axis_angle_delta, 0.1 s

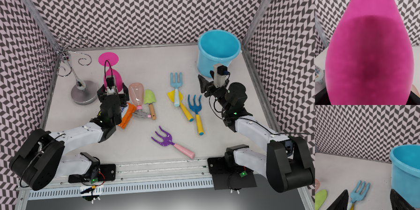R 347 -214 208, 93 37 -8, 36 -93 -5, 60. L 340 196 174, 98 10 -16, 9 -99 -6, 81. Camera -154 23 874, 48 -2 -88, -6 -100 -1

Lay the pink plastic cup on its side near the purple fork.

right position: -0.9 3.5 2.7; rotation: -0.02 -0.08 1.00 10.1; gripper: 6.0
left position: 0.3 -2.6 1.4; rotation: -0.08 -0.12 -0.99 10.2; gripper: 7.1
